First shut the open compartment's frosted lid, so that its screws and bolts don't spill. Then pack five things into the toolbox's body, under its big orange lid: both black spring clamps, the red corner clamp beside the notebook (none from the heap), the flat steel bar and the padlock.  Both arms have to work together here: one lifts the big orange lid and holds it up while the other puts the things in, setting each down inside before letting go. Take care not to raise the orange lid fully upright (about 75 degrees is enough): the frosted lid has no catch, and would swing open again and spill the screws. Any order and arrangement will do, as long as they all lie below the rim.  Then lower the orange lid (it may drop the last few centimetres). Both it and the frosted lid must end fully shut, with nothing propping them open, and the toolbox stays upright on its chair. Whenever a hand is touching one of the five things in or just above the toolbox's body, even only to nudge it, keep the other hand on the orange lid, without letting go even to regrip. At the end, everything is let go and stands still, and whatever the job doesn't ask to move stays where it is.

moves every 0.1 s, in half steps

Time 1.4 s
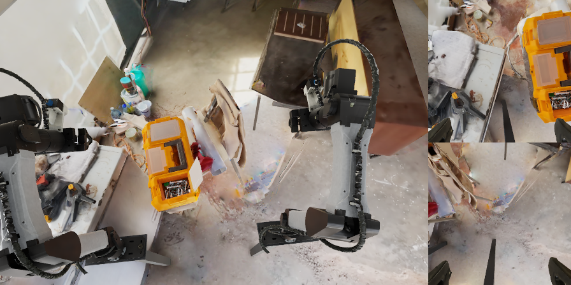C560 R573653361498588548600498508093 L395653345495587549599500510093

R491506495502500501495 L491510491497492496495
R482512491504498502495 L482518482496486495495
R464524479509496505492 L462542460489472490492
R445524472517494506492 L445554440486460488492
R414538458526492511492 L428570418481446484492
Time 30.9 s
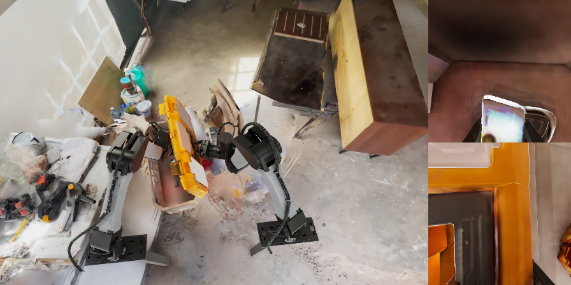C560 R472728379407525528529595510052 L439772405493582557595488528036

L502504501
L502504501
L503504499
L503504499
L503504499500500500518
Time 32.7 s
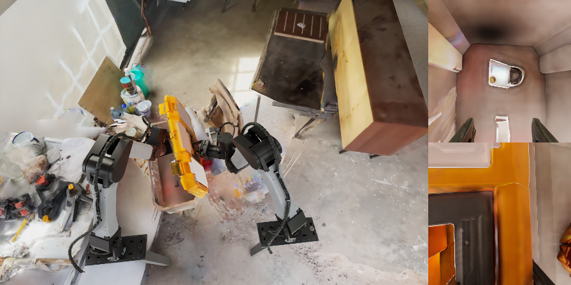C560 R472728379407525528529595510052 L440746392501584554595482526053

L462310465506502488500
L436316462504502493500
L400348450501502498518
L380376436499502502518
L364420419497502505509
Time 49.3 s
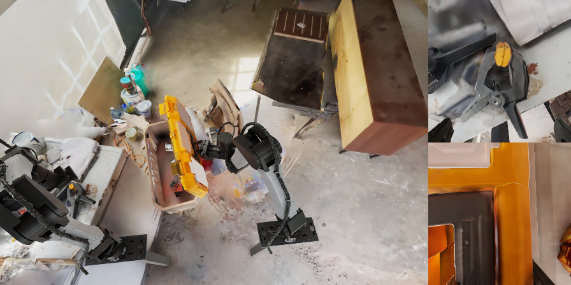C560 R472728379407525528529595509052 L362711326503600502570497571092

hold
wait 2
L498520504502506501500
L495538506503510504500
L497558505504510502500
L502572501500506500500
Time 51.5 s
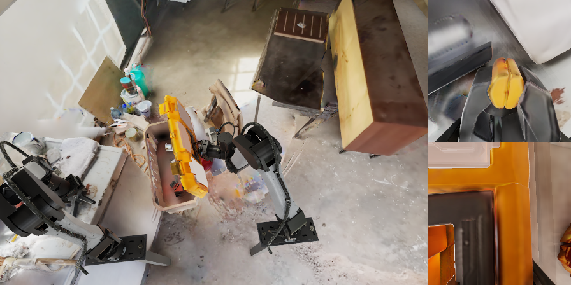C560 R472728379407525528529595509052 L363728325503600501573497568070

L500500500500500500488
L500500500500500500494
L500500500500500500494
L500500500500500500494
L500500500500500500504
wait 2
L509478491496500495500
L518456482493500492500
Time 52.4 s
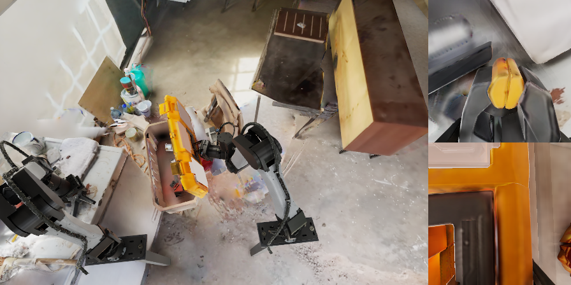C560 R472728379407525528529595509052 L363728325504600500573497568070

L519412485493498492500
L514368494497498494500
L538358531506502497500
L572372557513506496500
L622428579513514489500
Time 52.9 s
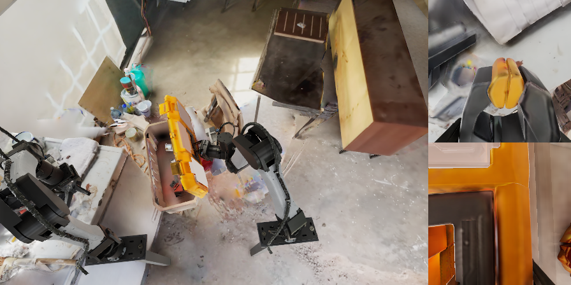C560 R472728379407525528529595509052 L368710331505600502576495564070

L646468589512516481500
L652488594513516480500
L649494595514516478500
L645500598514516478500
L643504603514516478500
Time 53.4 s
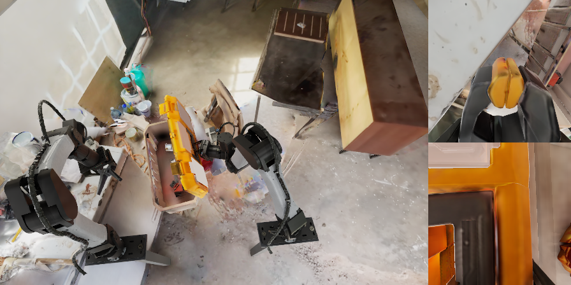C560 R472728379407525528529595509052 L399710348516599503587484548070

L643500610515516479500
L644496617520516479500
L643498619520516479500
L643504619520516479500
L631532608521512481500
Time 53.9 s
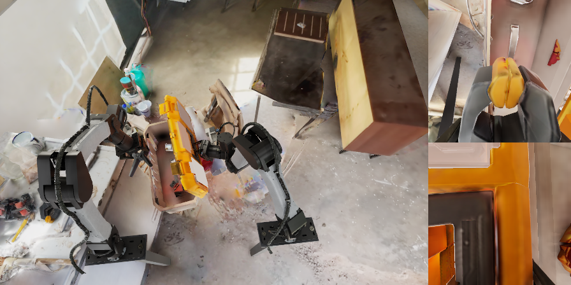C560 R472728379407525528529595509052 L427715367527596506591473531070

L620554598520508483500
L595586574515502488500
L577606565513498493500
L559614551510496503500
L547622536503494511500
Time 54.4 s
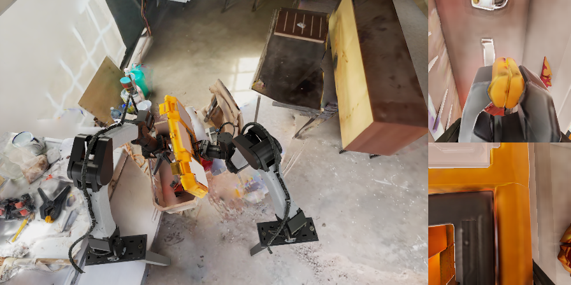C560 R472728379407525528529595509052 L444737376529596506592471526070

L537622528500494522500
L531618527498494530500
L526596533501496528500
L525574540507498522500
L516558540509496514500
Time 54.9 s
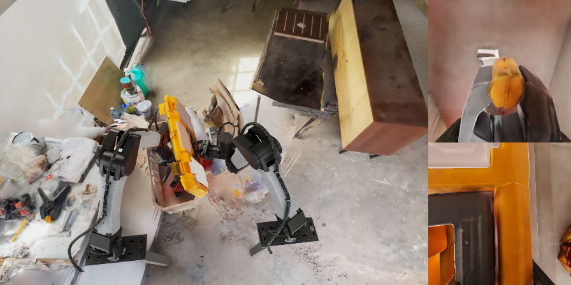C560 R472728379407525528529595509052 L450762375515599499596486526070

L509554534509496509500
L506550523506496505500
L506548514
L506526514
L505516516
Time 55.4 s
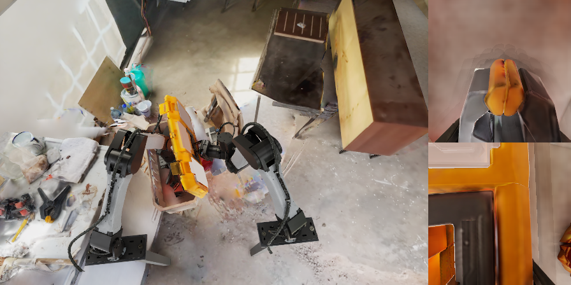C560 R472728379407525528529595509052 L450769376512599499596489527070

L504514513
L504514513
L504514513
L504514513
L503514513
L503514513
L503514513
L503502513
L503490513
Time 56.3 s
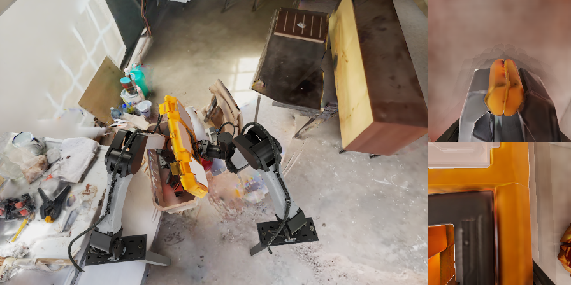C560 R472728379407525528529595509052 L450769376511599499596489527070

L503492513503500499518
L503492511503500499518
L503492511503500499512
L501492507
L502494505
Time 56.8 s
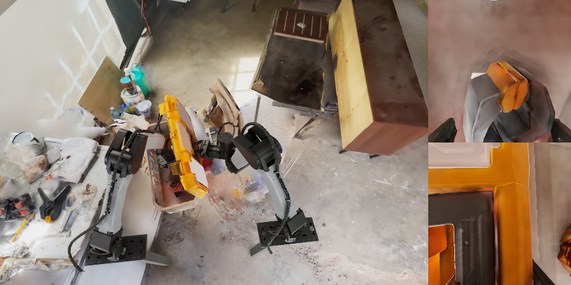C560 R472728379407525528529595509052 L451769378512599501596488527086

L502494505
L502470501
L502448496497500496500
L498408490498502486500
L496366491505502473500
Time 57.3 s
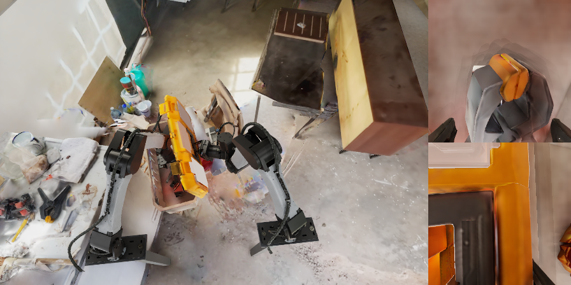C560 R472728379407525528529595509052 L451765376513599499596488527086

L485328485508504466500
L472316484509502462500
L457320473504504471500
L450332456498506479500
L438344441494510490500
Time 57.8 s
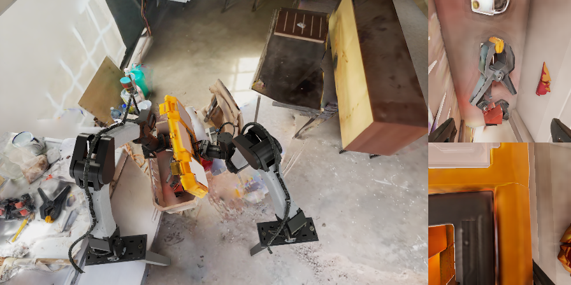C560 R472728379407525528529595509052 L442733376529596507592471527086

L427348433493510496500
L402376424496512503505
L382400419501512507505
L369436401498514512500
L361466385494516517500
